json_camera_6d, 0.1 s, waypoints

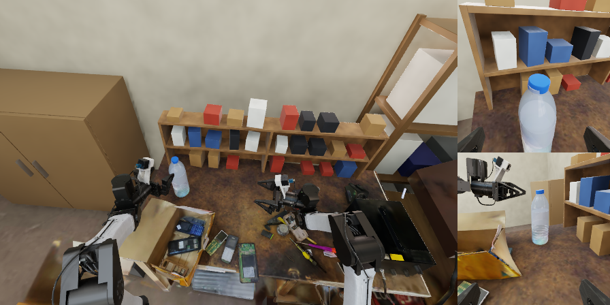R 121 159 854, -97 -20 10, 21 -62 75, 94. L -265 80 844, 39 -50 77, 92 26 -30, 94. Camera 881, 3 -70 -72
{"right": {"position": [0.121, 0.159, 0.854], "rotation": [0.090, -0.754, -0.651, 0.211, -0.625, 0.752], "gripper": 0.094}, "left": {"position": [-0.265, 0.080, 0.844], "rotation": [0.047, -0.825, -0.563, 0.918, 0.257, -0.301], "gripper": 0.094}}

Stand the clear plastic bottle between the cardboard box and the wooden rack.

{"right": {"position": [0.121, 0.158, 0.853], "rotation": [0.090, -0.754, -0.650, 0.201, -0.626, 0.754], "gripper": 0.095}, "left": {"position": [-0.267, 0.090, 0.841], "rotation": [0.059, -0.841, -0.538, 0.910, 0.267, -0.317], "gripper": 0.094}}
